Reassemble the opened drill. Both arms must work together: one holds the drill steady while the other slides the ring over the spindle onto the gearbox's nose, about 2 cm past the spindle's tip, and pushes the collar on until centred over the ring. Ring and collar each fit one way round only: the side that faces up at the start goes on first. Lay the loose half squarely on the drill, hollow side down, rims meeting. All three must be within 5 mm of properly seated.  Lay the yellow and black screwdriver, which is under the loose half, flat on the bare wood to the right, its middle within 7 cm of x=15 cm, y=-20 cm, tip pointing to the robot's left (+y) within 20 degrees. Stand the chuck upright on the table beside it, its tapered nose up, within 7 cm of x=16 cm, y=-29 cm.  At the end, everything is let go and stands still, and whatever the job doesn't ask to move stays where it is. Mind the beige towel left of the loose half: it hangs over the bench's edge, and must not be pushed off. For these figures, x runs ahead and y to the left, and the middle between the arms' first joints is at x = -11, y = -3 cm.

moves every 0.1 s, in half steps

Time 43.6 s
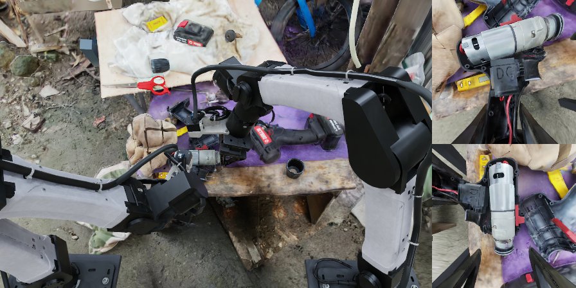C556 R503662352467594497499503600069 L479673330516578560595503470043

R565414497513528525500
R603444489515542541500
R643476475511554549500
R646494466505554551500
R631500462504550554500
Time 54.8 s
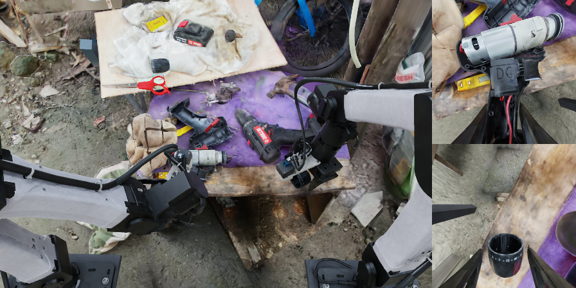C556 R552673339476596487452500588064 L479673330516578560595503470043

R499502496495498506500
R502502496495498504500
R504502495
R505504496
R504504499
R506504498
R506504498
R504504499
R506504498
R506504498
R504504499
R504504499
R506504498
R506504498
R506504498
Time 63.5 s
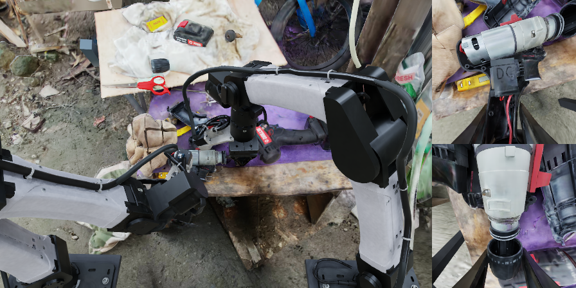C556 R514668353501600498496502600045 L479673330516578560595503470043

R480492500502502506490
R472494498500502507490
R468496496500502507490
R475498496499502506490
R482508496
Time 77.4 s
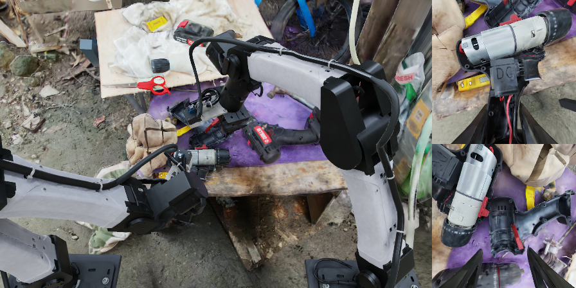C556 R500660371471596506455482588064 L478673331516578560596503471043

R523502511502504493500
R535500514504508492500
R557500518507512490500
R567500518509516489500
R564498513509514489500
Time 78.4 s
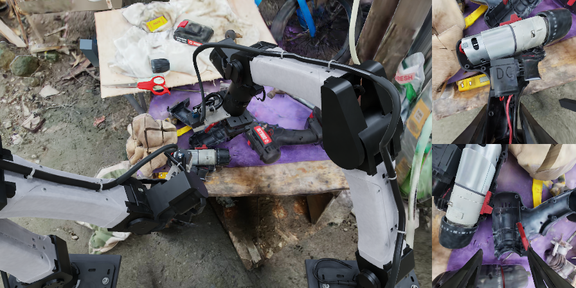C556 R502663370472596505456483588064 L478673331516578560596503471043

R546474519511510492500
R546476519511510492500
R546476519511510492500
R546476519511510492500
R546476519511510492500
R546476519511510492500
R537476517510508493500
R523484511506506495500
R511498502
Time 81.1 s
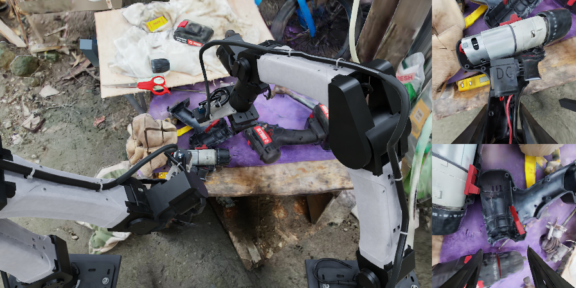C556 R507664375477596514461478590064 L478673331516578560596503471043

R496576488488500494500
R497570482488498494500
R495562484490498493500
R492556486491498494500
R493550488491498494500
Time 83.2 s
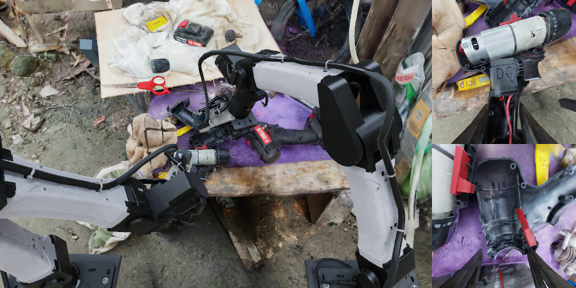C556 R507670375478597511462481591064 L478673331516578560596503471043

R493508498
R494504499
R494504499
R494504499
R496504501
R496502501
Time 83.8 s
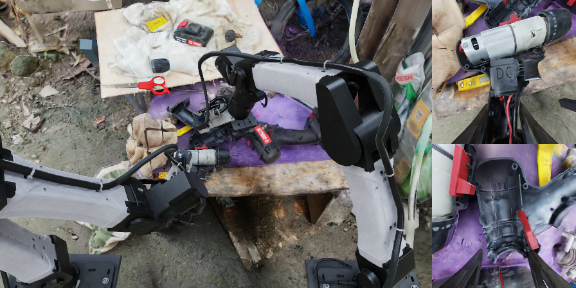C556 R507671375478597511462481591064 L478673331516578560596503471043

R496500501
hold
hold
hold
hold
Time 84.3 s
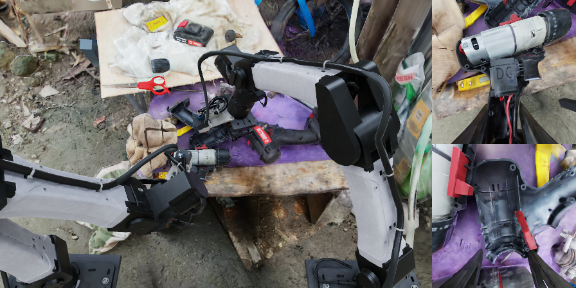C556 R507670375478597511462481590064 L478673331516578560596503471043

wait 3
R499500498500500500492
R499500498500500500492
R499500498500500500484
R499502498500500500484
R499502498500500500484
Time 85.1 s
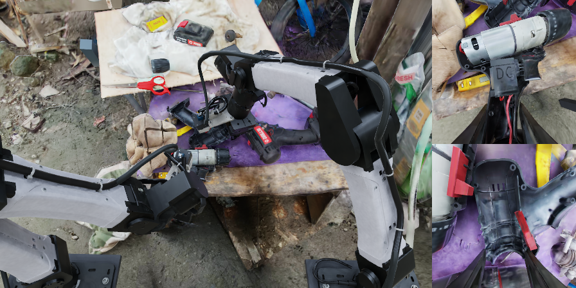C556 R507671375478597511462481590054 L478673331516578560596503471043

R499500498499500498492
R500502497499500498492
R500500500500500500492
hold
hold
hold
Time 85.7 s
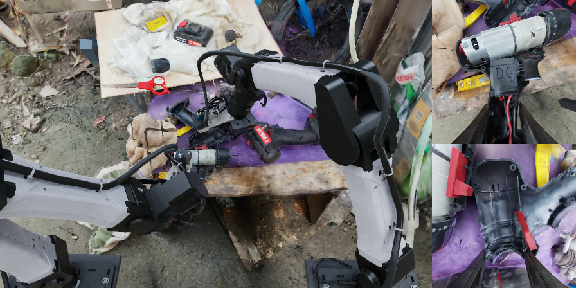C556 R507671375478597511462481590054 L478673331516578560596503471043

R509512496498500497490 L500500500500500500532
R520522493494500492490 L500500500500500500532
R523518498492500493490 L499502498500500500527
R525512504494500495490 L494502499
R523494501498500501490 L505478504502500499500
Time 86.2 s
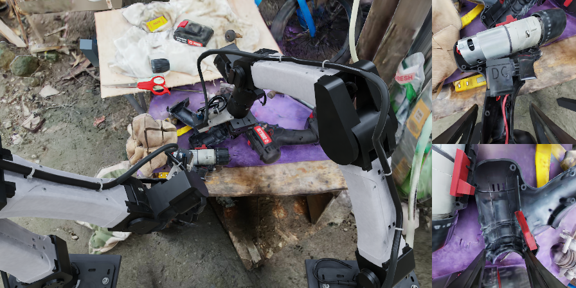C556 R507670376478597510461482590054 L479673330517579559595501470073

R520476497501500509490 L516454508501502494500
R522460496505500514490 L515436507496502495500
R522442496509500519490 L508428504490502497500
R516422505515500521490 L494446499475500506500
R504404512519500526490 L487464499461498514500
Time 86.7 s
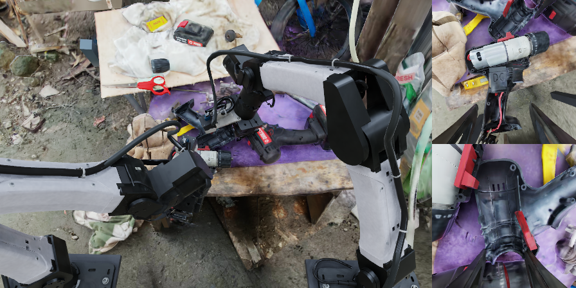C556 R510670374476597509461482590054 L481663330517583553595501468073

R496396515518500529490 L492476499459498512500
R493396515518500529490 L498488497463500510500
R499418508514500522490 L495498494470502507500
R505446504509502516490 L494500495478502506500
R510464503505502511490 L495504496486500505500
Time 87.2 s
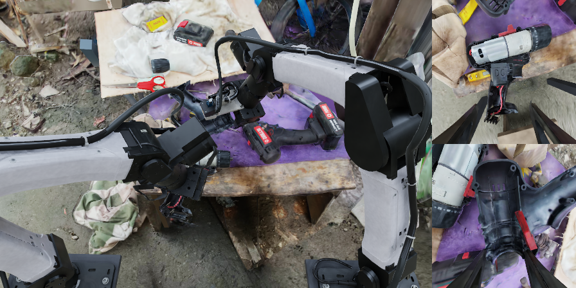C556 R508659376464592516463471588054 L481658330511594533595499469073

R511468502506504508490 L493506498491500504500
R507462510509504509490 L486512498495498506500
R503456515510504507490 L479514498499498508500
R505456514510504507490 L480514500499496508500
R505456514510504507490 L480514500499496508500
R505456514510504507490 L480514500499496508500
R505456514510504507490 L480514500499496508500
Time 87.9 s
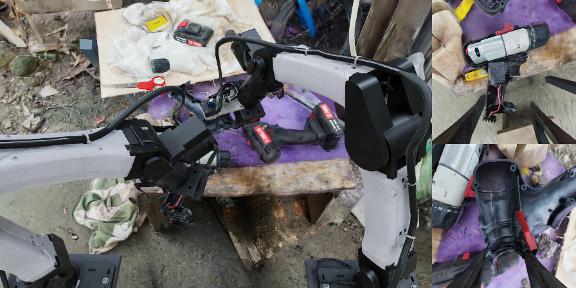C556 R508659376464592515463471588054 L481658329512595530595498469073

R505456514510504507490 L480514500499498508500
R504458512510504507490 L480514500499498508500
R503470510506502505490 L480514500499498508500
R502488503 L482512499499498508500
L482512499499498508500
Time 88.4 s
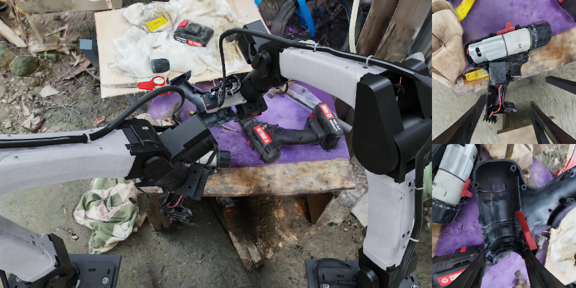C556 R509653378461590520465465587054 L481659329511595530595498469073

L482512499500498507500
L484510499500498507500
L484510499500498507500
L484510499500498507500
L484510499500498507500
L484512499500498507500
L484510499500498507500
L486510498
L487508499
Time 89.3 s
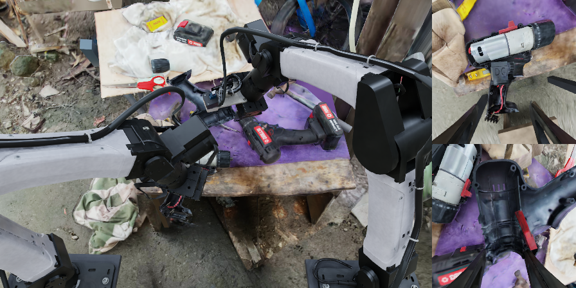C556 R509653378461590520465465587054 L480659329510595530595500469073

L489508498
L489508498
L489508498
L489508498
L489508498
L489508498
L489508498
L490508497
L493506498
L497504500
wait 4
R500498500505498514490 L490480507491494487500
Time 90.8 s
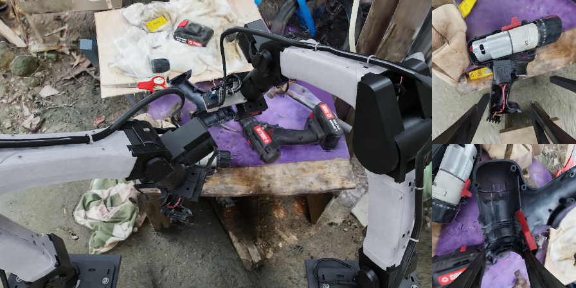C556 R508653378460589521466464587054 L479660330508595530596501470073

R503494500511496529490 L483458515483488473500
R504476499520490552490 L473434520467480455500
R503448498527484567490 L471414518458480439500
R490426490539472573490 L480408524452478431500
R481426474545462571490 L494402526452480424500
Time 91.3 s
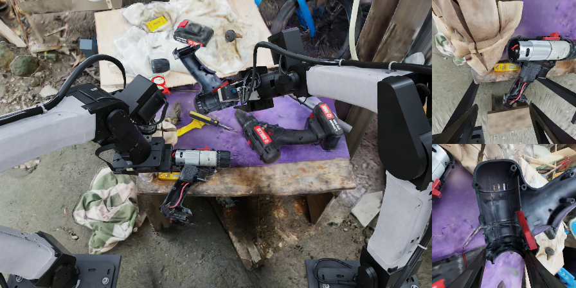C556 R509647386430560537482434572054 L463653335521597508598479499073

R471458454547454557490 L511394532454482420500
R469486444546450546490 L519392536456482419500
R467490438551448537490 L530390545460480418500
R468496439556450529490 L537384555463476418500
R468508436556450523490 L548378562463472418500
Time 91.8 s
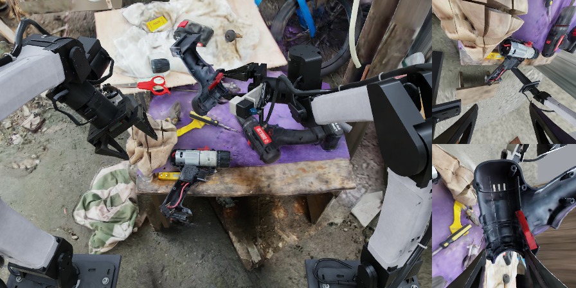C556 R502635382406515530494404526054 L460638341558580484579450536073

R467510438560452521490 L553376570461468419500
R471498450555458517490 L559374574461464419500
R473490460547466513490 L562370578461462422500
R476490470534474510490 L572372569460464428500
R479492481525482507490 L582374562460468435500
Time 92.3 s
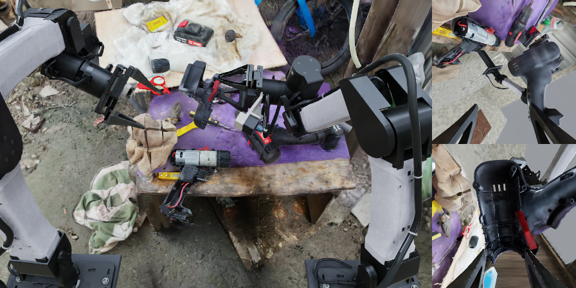C556 R499630377401493509505401485054 L468622353587546482545441567073

R485506486510490503490 L578404532471478457500
R487512489 L571430505478488476500
R491508494 L557448486482496486500
R494502499 L541452478486498491500
R493502500 L527456480493500490500
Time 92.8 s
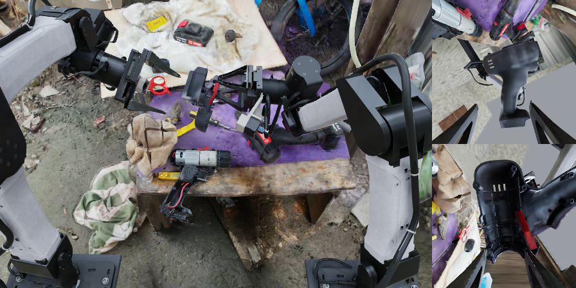C556 R498629376400493504506402482054 L477617357591538486534446577073

R493502500 L520460483497500490500
R493504500 L517462485502502489500
R494504502 L515462484503504488500
R494504502 L515462484506504488500
R493504500 L515462484506504488500
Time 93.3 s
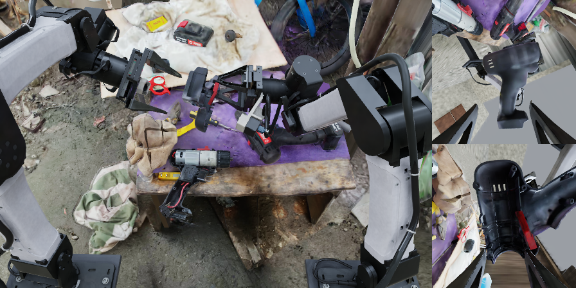C556 R498629375400493504507402482054 L478617357591538486533449579073

R493504500 L515462484506504488500
R493504500 L514462485506504488500
R493504500 L514462485506504488500
R494504502 L515462484508506487500
R494504502 L515462484508504487500
R494504502 L515462484506504488500
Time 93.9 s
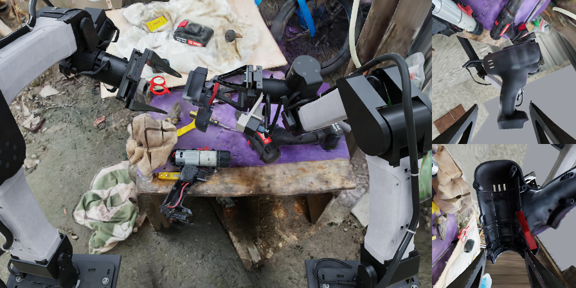C556 R498629375400493504507402482054 L478617357592538486533449580073

R496506501 L515460484506504488500
R500500500500500500490 L500500500500500500500
hold
hold
L508494497
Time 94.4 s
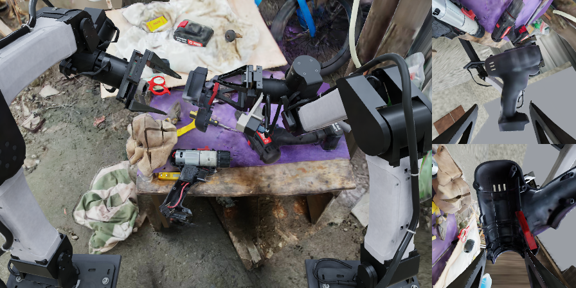C556 R498629375400493503507402482054 L477618358591540486534450580073

L508492497
L506492495
L509490496500500493500
L517484493501500492500
L526472488503498488500
L530456480504498482500
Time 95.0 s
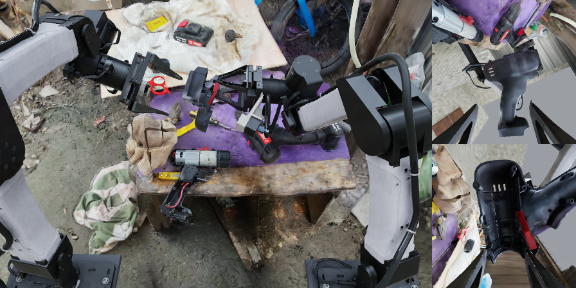C556 R498629375400493503507402482054 L478620359591539489532448579073

L535444470501498482500
L530440466499500481500
L522450472495502484500
L515460477495504486500
L513466481499506488500
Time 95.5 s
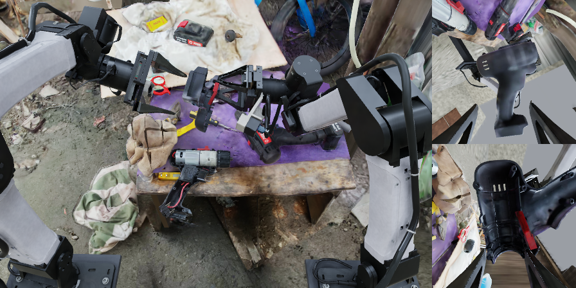C556 R498629375400493503507402482054 L481617357593536492527447580073

L511466482502506489500
L511466482503506488500
L511466482503506488500
L511468482503506488500
L513466483505506489500
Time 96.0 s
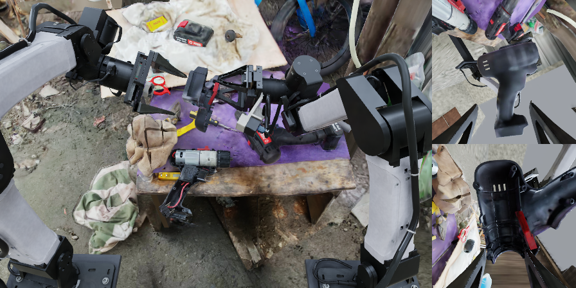C556 R498629375400493503507402482054 L481617357593536492527448581073

L513466483505506489500
L513464483505506489500
L513464483505506489500
L513464483506506488500
L513464483506506488500
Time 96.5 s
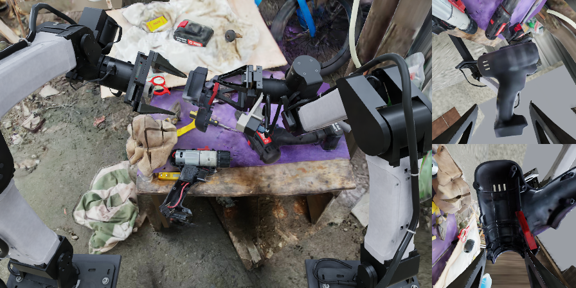C556 R498629375400493503507402482054 L481617357593536492527448581073

L511464482506506488500
L500500500500500500500
hold
hold
L505496496
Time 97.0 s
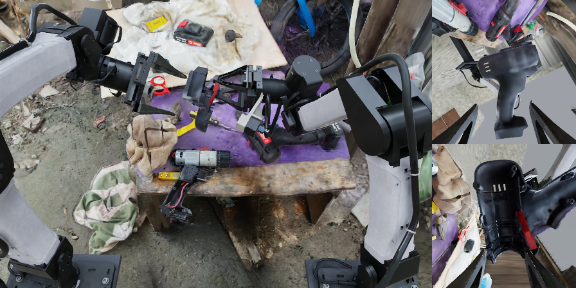C556 R498629375400493503507402482054 L481618358593537492527449581073

L509484491501504494500
L513466483505508489500
L515458479507508485500
L514458482507508485500
L513460481506508488500
L511462482506508488500
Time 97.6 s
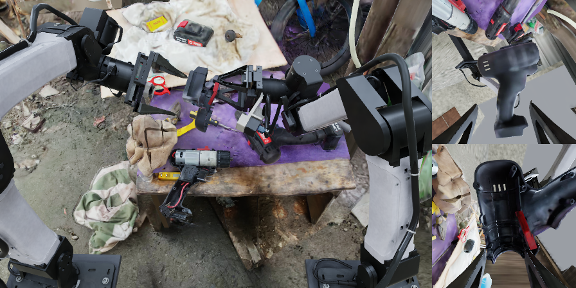C556 R498629375400493503507402482054 L481617357593536492527449581073

L511464485507506490500
L511462485507506490500
L510464483507506490500
L511464485507506490500
L510464483507506490500
L510464483507506490500
L510464483507506490500
L510464483507506490500
L510464483507506490500
L508468487506506491500
L505480494502504493500
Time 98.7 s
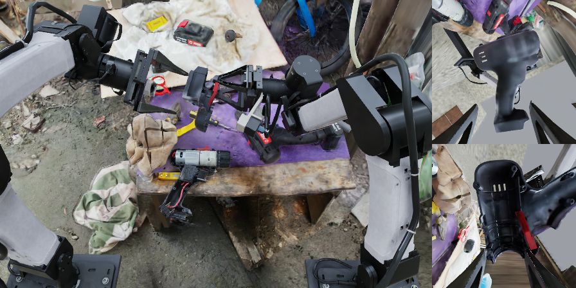C556 R498629375400493503507402482054 L482614355594533490527446580073

L503490500
L503494500
L501494502
L501496502
L501496502
L501496502
L501496502
L501496502
L501496502
L502496503
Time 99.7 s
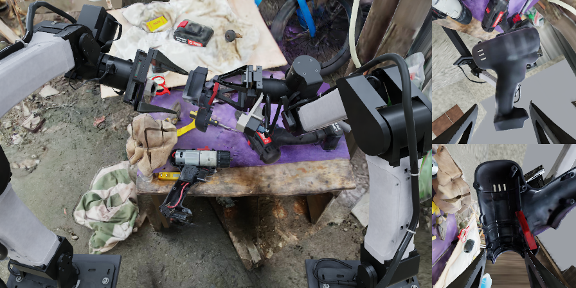C556 R498629375400493503507402482054 L483613355594531490527446580073

L502496503
R498502501 L502496503
R496504501498504501490 L500496503
R494504502 L500496503
R496506501 L501496504
R497506500 L501496504
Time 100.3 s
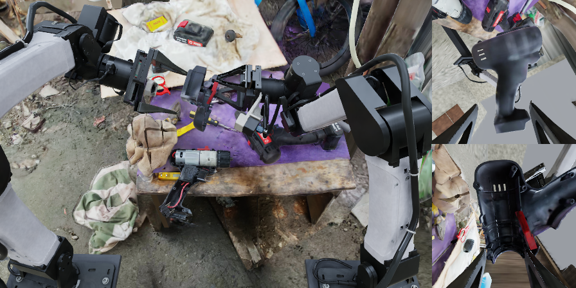C556 R498629376400492505507402482054 L483613355594531489527446580073

R499506498 L501496504
R499508498 L501496504
R499508498 L501496504
R499508498 L501496504
R499508498 L501496504
R499508498 L501496504
R499506498 L501496504
R500504497 L501496504
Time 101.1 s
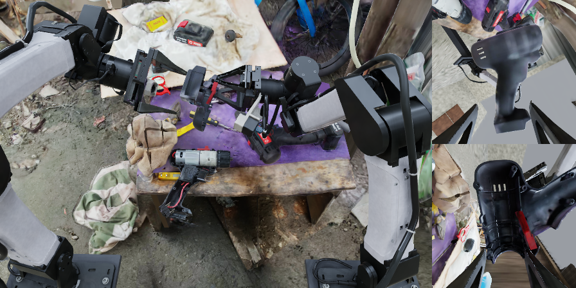C556 R497629376400492505507402482054 L483613355594531489527446579073

R500504497 L501496504
R500504497
R500504497
R500504497
R500504497
R500504497
R500504497
R500504497
hold
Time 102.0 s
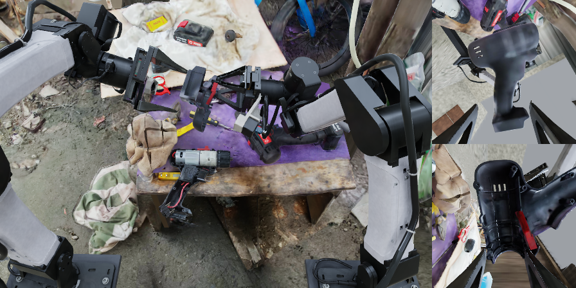C556 R497630376400492505507402482054 L483612355594531490527445579073

hold
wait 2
L509502499
L518502494498502497500
L529504492496504495500
L528508484491504494500
